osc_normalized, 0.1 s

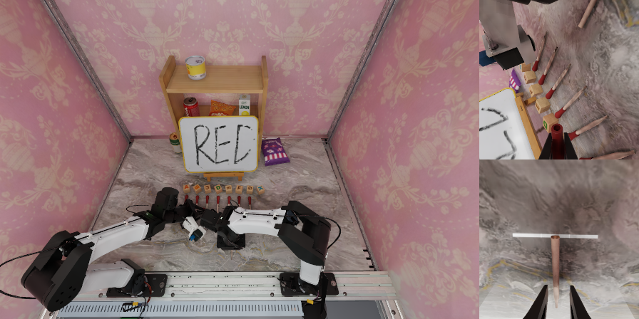R 130 -32 24, -1 -1 -100, 1 -100 1, 22. L 244 82 82, 35 -73 -59, -36 48 -80, 11. Camera -122 -64 874, 63 0 -78, -1 -100 -1

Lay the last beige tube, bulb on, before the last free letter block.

[0.000, 0.000, 0.000, 0.000, 0.000, 0.000, 0.51, 0.016, -0.004, 0.002, -0.009, -0.006, -0.004, 0.82]
